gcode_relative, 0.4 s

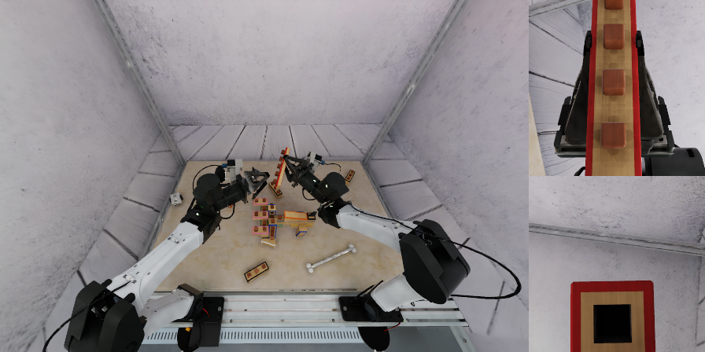R 407 -15 349, 68 69 25, 23 13 -96, 31. L 322 61 343, 50 -86 1, -22 -12 97, 57. Camera -43 62 784, 65 0 -76, 0 -100 0

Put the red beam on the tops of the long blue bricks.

T1 G91 G1 X0.0 Y0.0 Z0.0 A0.0 B0.0 C0.0 S0.0
T2 G91 G1 X-0.2 Y0.3 Z-0.6 A0.0 B0.0 C0.0 S57.3
